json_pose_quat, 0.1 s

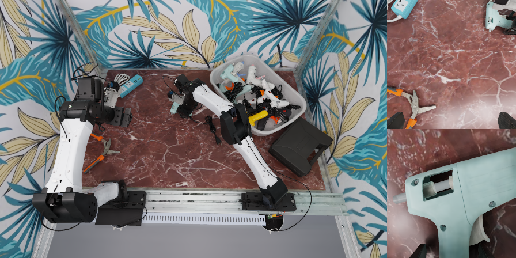R 436 57 14, 12 22 -97, 86 -52 -1, 52. L 268 292 250, 50 -10 -86, -20 -98 0, 91. Camera -167 -9 928, 49 2 -87, 2 -100 -2
{"right": {"position": [0.436, 0.057, 0.014], "rotation": [0.066, -0.864, -0.487, -0.109], "gripper": 0.052}, "left": {"position": [0.268, 0.292, 0.250], "rotation": [0.027, 0.959, -0.099, 0.265], "gripper": 0.091}}

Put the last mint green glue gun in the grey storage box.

{"right": {"position": [0.434, 0.055, 0.012], "rotation": [0.063, -0.865, -0.486, -0.104], "gripper": 0.048}, "left": {"gripper": 0.092}}
